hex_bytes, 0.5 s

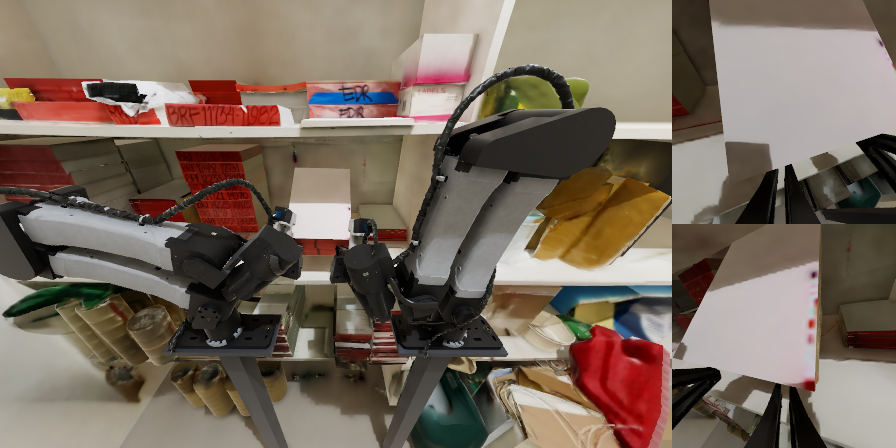R 12 301 397, -34 10 93, 92 22 31, 10. L -96 298 398, 30 31 90, 95 -1 -32, 9. Camera 413, 0 49 87, 100 0 0

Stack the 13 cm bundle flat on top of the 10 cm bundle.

96F7457EE812887A1FE409D880A77F7608C2598E3A
